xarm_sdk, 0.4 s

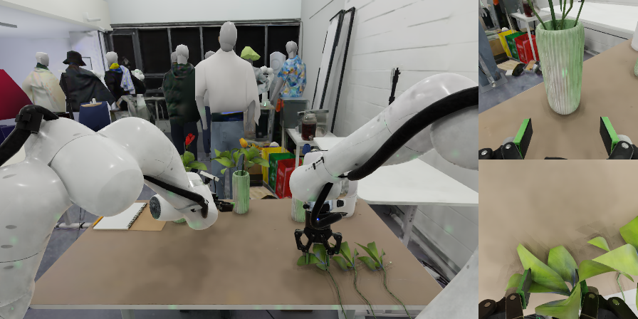R 371 -262 31, -24 -2 -97, -29 -95 9, 56. L 651 39 90, 74 -57 -35, -61 -79 0, 82. Camera -304 -32 606, 94 1 -33, 1 -100 -1
right.set_servo_cartesian([371.0, -261.6, 30.8, 174.8, 13.0, -17.9])
right.set_gripper_position(570)
left.set_servo_cartesian([651.2, 39.2, 89.6, -179.8, -69.7, -37.7])
left.set_gripper_position(842)

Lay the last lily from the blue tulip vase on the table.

right.set_servo_cartesian([371.5, -259.9, 19.5, 175.1, 13.0, -17.9])
right.set_gripper_position(223)
left.set_servo_cartesian([650.9, 38.5, 89.0, -179.8, -69.6, -37.8])
left.set_gripper_position(850)
